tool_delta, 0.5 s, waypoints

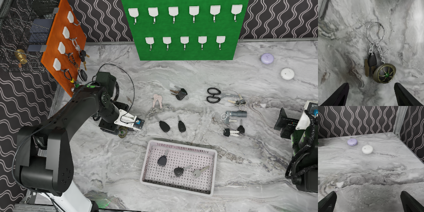R 366 781 343, 22 33 92, 97 4 -25, 90. L -231 818 355, 12 99 7, -34 10 -93, 66. Camera 868, -10 89 45, 99 11 0

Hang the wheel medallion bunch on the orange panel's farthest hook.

R500500500 L503506509497504503501
